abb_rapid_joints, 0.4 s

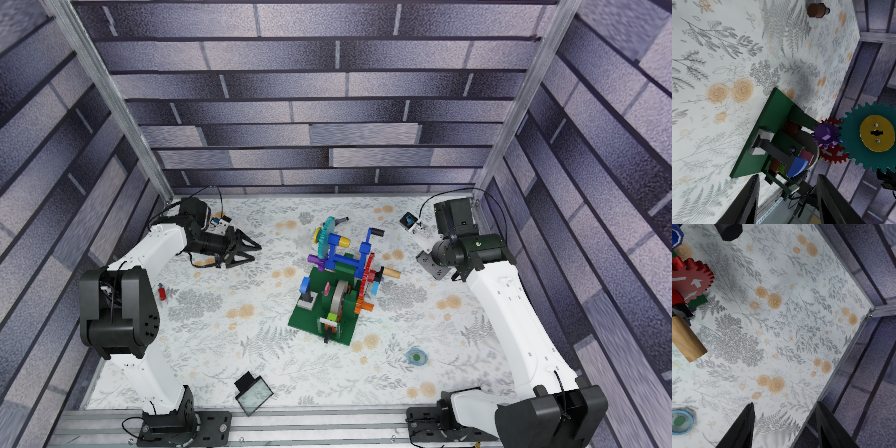R joints 9 73 76 -60 7 -38, 316 -276 257, 55 -3 -83, 58 -71 41, 46. L joints 2 106 81 -48 51 -28, 393 184 157, 18 -77 -61, 27 -56 79, 44. Camera -115 -36 903, 63 -1 -78, -2 -100 0
T_ROB_R: MoveAbsJ [9.0,72.9,75.9,-59.8,6.6,-37.8], vmax, fine, tool0;
T_ROB_R: g_MoveTo 46.2;
T_ROB_L: MoveAbsJ [1.6,106.2,80.5,-48.3,51.3,-27.7], vmax, fine, tool0;
T_ROB_L: g_MoveTo 43.7;

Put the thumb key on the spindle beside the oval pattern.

T_ROB_R: g_MoveTo 46.5;
T_ROB_L: MoveAbsJ [9.9,92.3,61.1,-35.1,24.7,-18.6], vmax, fine, tool0;
T_ROB_L: g_MoveTo 42.7;
